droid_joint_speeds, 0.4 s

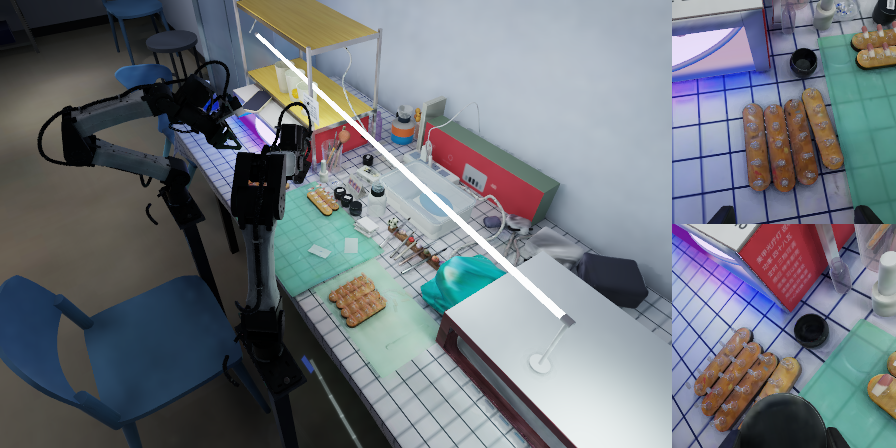R joints 52 111 78 -7 -9 23, 311 129 147, 34 70 -62, 63 -66 -40, 38. L joints -10 35 42 -54 1 -1, 203 273 196, 67 -13 -73, -16 -99 3, 55. Camera -133 -806 907, 39 60 -70, 84 -55 -1

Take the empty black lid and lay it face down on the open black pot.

[0.13, 0.33, 0.22, 0.06, 0.35, -0.22, 0.65, 0.02, 0.01, 0.00, -0.01, -0.01, 0.01, 0.41]
